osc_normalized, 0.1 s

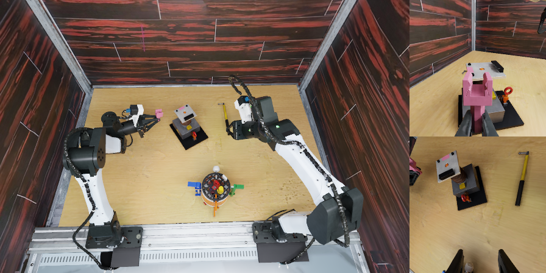R 335 -136 222, 48 47 -74, 31 -88 -36, 36. L 446 166 137, 34 -94 0, -94 -34 3, 13. Camera -108 -8 936, 50 -3 -86, -3 -100 1

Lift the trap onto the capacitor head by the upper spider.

[-0.071, 0.036, 0.033, -0.029, -0.008, 0.025, 0.23, 0.000, 0.000, 0.000, 0.000, 0.000, 0.000, 1.00]
